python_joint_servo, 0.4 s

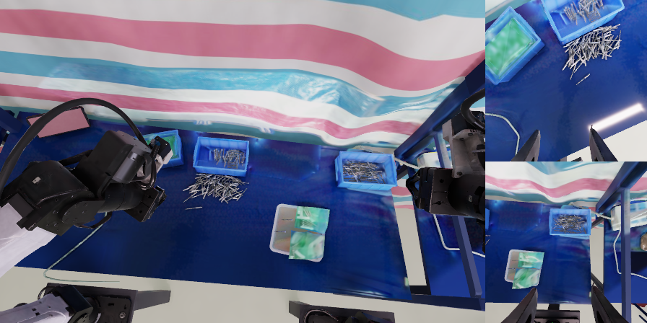R joints -13 77 99 -86 -6 -12, 268 -353 306, 47 1 -88, 2 -100 1, 51. L joints -34 78 74 -66 -2 -5, 251 151 187, 32 -16 -93, -47 -88 -1, 45. Camera 88 -52 763, 40 3 -92, 8 -100 0
right.servo_j([-0.221, 1.341, 1.737, -1.500, -0.099, -0.217])
right.gripper.move(0.051)
left.servo_j([-0.600, 1.362, 1.285, -1.144, -0.043, -0.095])
left.gripper.move(0.045)

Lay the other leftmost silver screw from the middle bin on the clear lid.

left.servo_j([-0.211, 1.199, 1.289, -1.246, -0.008, -0.026])
left.gripper.move(0.042)
